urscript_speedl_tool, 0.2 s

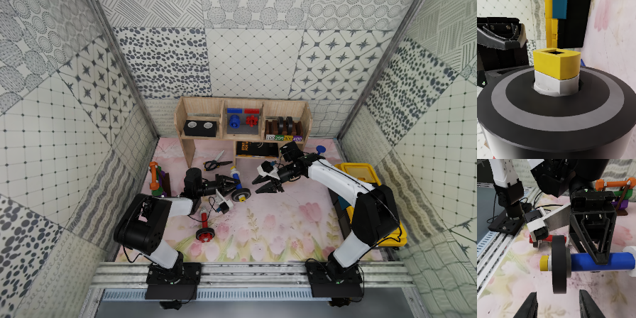R 82 663 388, -88 43 -23, -24 3 97, 38. L 3 703 424, 97 10 23, -9 100 -2, 24. Camera 881, 1 78 62, 100 -1 0

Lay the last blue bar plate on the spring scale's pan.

speedl(in_tool([0.002, 0.002, 0.004, -0.02, 0.01, -0.02]), a=5) # right
rq_move(148) # right
speedl(in_tool([0.000, 0.000, 0.000, 0.00, 0.00, 0.00]), a=5) # left
rq_move(255) # left
